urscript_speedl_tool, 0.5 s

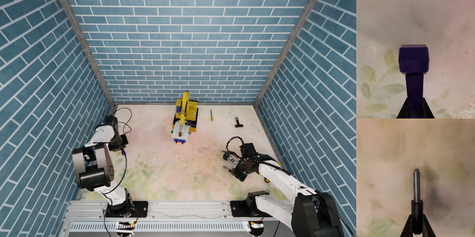R 317 833 302, -19 97 16, 66 1 75, 13. L -327 796 437, -3 99 14, 89 -3 45, 14. Camera 874, 1 77 64, 100 -1 0

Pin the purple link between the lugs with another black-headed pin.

speedl(in_tool([0.074, -0.027, 0.010, 0.08, 0.01, -0.32]), a=5) # right
rq_move(255) # right
speedl(in_tool([-0.022, 0.070, -0.078, -0.09, 0.26, 0.10]), a=5) # left
rq_move(255) # left
